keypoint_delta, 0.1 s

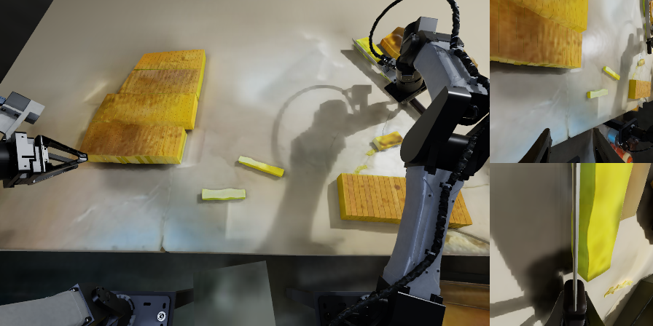R 481 539 486, 54 82 18, 75 -57 35, 16. L -318 381 196, 56 74 38, 79 -61 1, 42. Camera 557, -1 89 45, 100 1 0

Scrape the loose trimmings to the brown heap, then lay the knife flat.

R498495501509491511485509500 L500500500504497500497503500
